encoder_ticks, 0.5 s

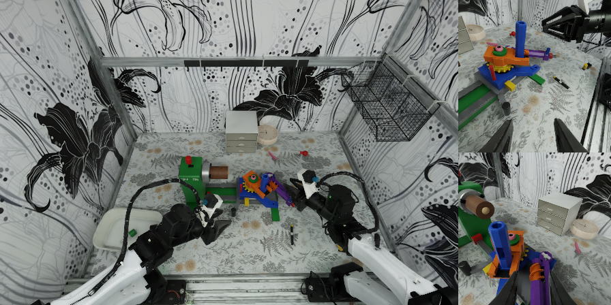R joints 14 53 21 19 -24 -7, 297 -164 201, 77 61 -21, 62 -78 3, 34. L joints -46 40 27 -11 14 -6, 176 75 195, 47 -79 -40, -81 -56 17, 43. Camera -125 60 884, 64 -1 -77, -1 -100 0
2205,2654,2285,2259,1769,1968,34,1530,2508,2350,1929,2212,1981,43

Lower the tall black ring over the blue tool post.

1915,2462,2390,1851,1335,1807,33,1774,2439,2491,1394,2105,1691,59
